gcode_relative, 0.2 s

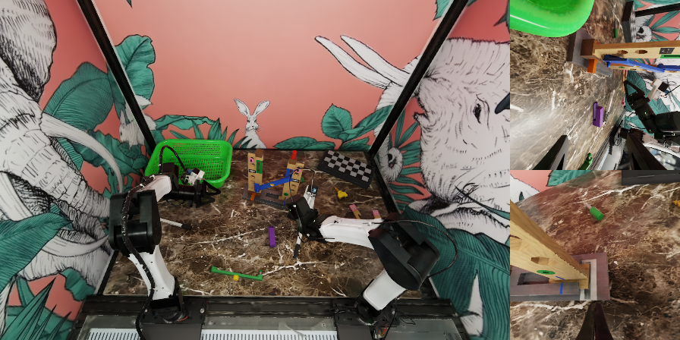R 358 -131 80, 78 -8 -62, -27 -94 -22, 0. L 372 209 129, 19 -86 -47, 3 -47 88, 55. Camera -122 54 879, 64 0 -77, 1 -100 1

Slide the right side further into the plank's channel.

T1 G91 G1 X4.8 Y-6.0 Z-4.6 A0.5 B0.5 C0.5 S0.0
T2 G91 G1 X0.0 Y0.0 Z0.0 A0.0 B0.0 C0.0 S56.0
